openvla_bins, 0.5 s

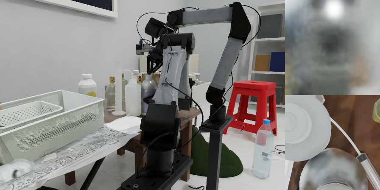R 39 -108 885, -40 85 34, 39 -18 90, 37. L 36 17 910, -83 -6 55, 55 -15 82, 74. Camera 263, 0 -98 -19

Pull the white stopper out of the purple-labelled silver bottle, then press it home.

126 124 127 128 127 127 97 128 128 128 128 128 128 186
